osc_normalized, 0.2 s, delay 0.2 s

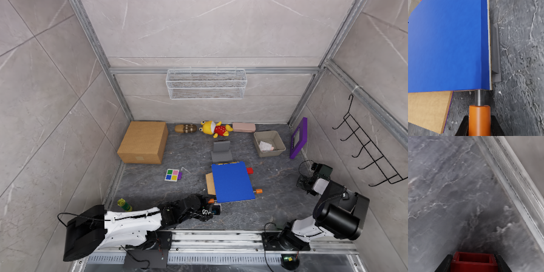R 269 -489 25, 44 -26 -86, -50 -87 1, 41. L 151 37 92, 51 -63 -58, -80 -9 -59, 18. Camera -122 54 892, 65 1 -76, 1 -100 0

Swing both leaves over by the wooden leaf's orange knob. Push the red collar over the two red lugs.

[0.000, 0.068, 0.118, 0.007, 0.047, 0.136, 1.00, 0.003, 0.002, 0.000, 0.000, 0.000, 0.000, 1.00]
